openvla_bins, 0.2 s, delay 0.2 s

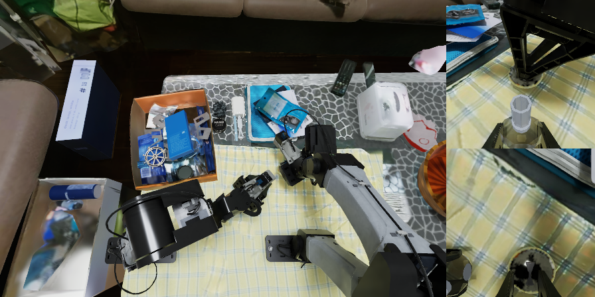R 200 63 687, -17 10 98, 87 -46 20, 24. L 134 105 687, 75 -37 54, 58 76 -28, 34. Camera 698, 0 -36 -93

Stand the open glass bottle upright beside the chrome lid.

128 126 125 129 129 128 65 128 129 130 128 128 128 0
